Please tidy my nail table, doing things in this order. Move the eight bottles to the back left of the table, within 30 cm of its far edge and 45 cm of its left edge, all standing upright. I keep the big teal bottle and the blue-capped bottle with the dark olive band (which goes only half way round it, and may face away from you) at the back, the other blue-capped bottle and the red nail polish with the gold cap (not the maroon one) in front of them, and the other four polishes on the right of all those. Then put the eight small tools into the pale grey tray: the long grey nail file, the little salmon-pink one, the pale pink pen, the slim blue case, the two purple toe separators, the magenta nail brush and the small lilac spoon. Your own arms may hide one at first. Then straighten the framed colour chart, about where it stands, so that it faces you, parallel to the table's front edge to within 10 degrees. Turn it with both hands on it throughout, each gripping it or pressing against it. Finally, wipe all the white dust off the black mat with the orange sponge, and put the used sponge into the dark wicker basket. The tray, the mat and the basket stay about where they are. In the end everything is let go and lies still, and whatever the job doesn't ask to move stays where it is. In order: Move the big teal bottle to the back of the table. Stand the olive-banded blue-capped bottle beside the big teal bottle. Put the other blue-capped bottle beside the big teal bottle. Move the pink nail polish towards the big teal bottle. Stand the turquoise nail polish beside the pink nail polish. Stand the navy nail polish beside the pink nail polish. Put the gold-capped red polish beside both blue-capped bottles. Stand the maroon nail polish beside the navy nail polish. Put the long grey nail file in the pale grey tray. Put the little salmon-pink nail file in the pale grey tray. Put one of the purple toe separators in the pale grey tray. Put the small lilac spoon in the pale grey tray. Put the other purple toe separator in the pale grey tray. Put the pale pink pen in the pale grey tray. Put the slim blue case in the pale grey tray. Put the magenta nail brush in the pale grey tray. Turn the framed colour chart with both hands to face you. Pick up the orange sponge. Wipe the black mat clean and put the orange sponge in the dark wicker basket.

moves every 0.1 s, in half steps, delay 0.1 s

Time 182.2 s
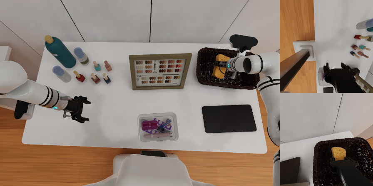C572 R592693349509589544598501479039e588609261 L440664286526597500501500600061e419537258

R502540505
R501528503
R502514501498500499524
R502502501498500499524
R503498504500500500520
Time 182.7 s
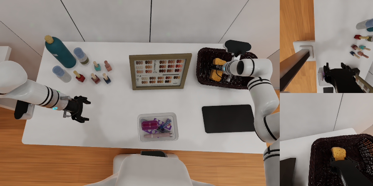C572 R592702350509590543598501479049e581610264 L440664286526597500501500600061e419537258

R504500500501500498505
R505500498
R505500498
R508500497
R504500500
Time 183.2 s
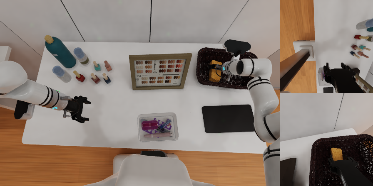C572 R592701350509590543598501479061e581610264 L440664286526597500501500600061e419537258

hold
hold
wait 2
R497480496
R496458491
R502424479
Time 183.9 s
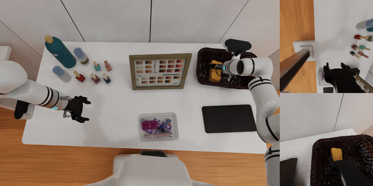C572 R591699350509590544598501478061e584610262 L440664286526597500501500600061e419537258

R504402471
R498404444494494499500
R487418418487488500500
R479446394480484499500
R475462385478482499500
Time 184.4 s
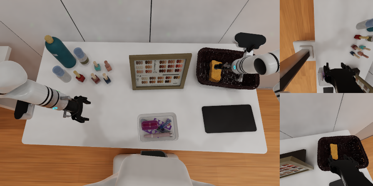C572 R588677336507592538599499484061e599604254 L440664286526597500501500600061e419537258

R472472377477480501500
R473470380477480501500
R471472379476480499500
R470470380478480499500
R470472385477480501500
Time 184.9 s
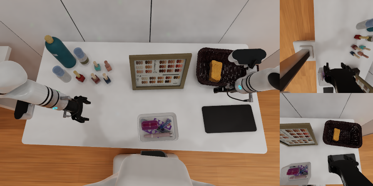C572 R579669305501598519600499503061e607598247 L440664286526597500501500600061e419537258

R475474389478482499500
R480480417484486501500
R488486442488490501500e511478492
R497492471496496500500e507484495
R499496493
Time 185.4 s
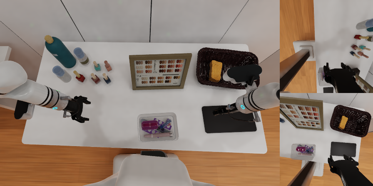C572 R574664284499600504599501516061e610593244 L440664286526597500501500600061e419537258

hold
hold
hold
hold
hold
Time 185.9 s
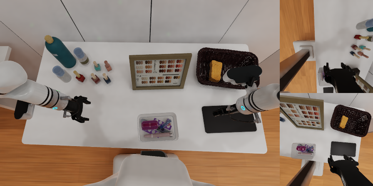C572 R573664283499600504599500516061e610593244 L440664286526597500501500600061e419537258

hold
hold
hold
hold
hold
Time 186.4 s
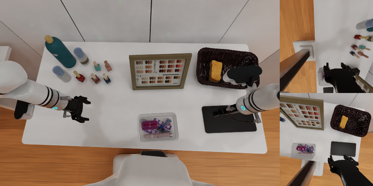C572 R573664283499600504599500516061e610593244 L440664286526597500501500600061e419537258

hold
hold
hold
hold
hold
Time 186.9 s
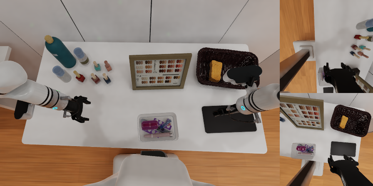C572 R573664283499600504599500516061e610593244 L440664286526597500501500600061e419537258

done
